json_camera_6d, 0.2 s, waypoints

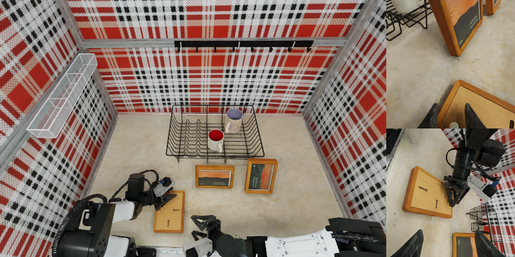R 5 343 698, -75 -16 64, -1 -97 -26, 63. L -91 281 871, 77 2 63, 46 67 -58, 35. Camera 887, -2 -64 -77
{"right": {"position": [0.005, 0.343, 0.698], "rotation": [-0.662, 0.201, -0.722, -0.013, -0.966, -0.257], "gripper": 0.063}, "left": {"position": [-0.091, 0.281, 0.871], "rotation": [0.436, -0.740, -0.512, 0.459, 0.672, -0.580], "gripper": 0.035}}

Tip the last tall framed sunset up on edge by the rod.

{"right": {"position": [0.005, 0.342, 0.698], "rotation": [-0.663, 0.199, -0.722, -0.010, -0.966, -0.257], "gripper": 0.064}, "left": {"position": [-0.092, 0.281, 0.873], "rotation": [0.441, -0.739, -0.509, 0.468, 0.673, -0.573], "gripper": 0.000}}
